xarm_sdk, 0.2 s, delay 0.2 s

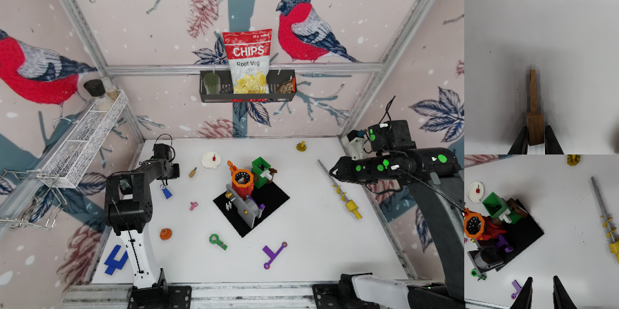R 290 -261 305, 50 21 -84, -1 -97 -24, 22. L 496 358 18, 48 6 -88, 13 -99 0, 16. Camera -51 62 798, 65 0 -76, -1 -100 -1
right.set_servo_cartesian([289.8, -260.7, 305.2, -163.8, -28.9, -8.7])
right.set_gripper_position(213)
left.set_servo_cartesian([495.6, 357.7, 17.6, 180.0, -28.7, 7.2])
left.set_gripper_position(158)

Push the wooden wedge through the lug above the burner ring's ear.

right.set_servo_cartesian([289.8, -260.6, 305.2, -163.7, -28.9, -8.7])
right.set_gripper_position(216)
left.set_servo_cartesian([475.0, 320.6, 71.0, 180.9, -29.6, -3.3])
left.set_gripper_position(0)
